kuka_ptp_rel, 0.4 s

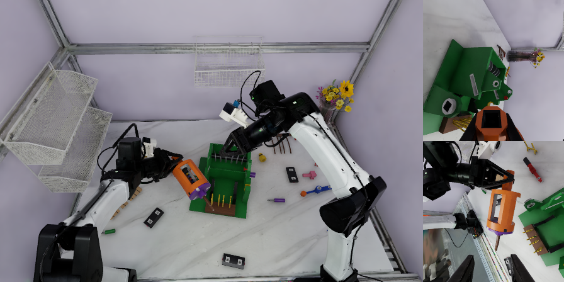R joints 29 111 128 -82 -45 -1, 309 4 318, -9 76 -65, 61 -47 -63, 38. L joints -4 81 51 -6 42 -56, 371 160 193, 54 -72 -43, 16 -42 89, 26. Camera -116 60 878, 64 -2 -77, -2 -100 0

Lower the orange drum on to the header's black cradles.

R: PTP_REL {A1 -1.93, A2 1.07, A3 -4.98, A4 3.17, A5 -5.29, A6 11.96}
R: GRIP(39.4)
L: PTP_REL {A1 -2.10, A2 -3.87, A3 -2.28, A4 9.67, A5 -1.54, A6 5.56}
L: GRIP(0.0)
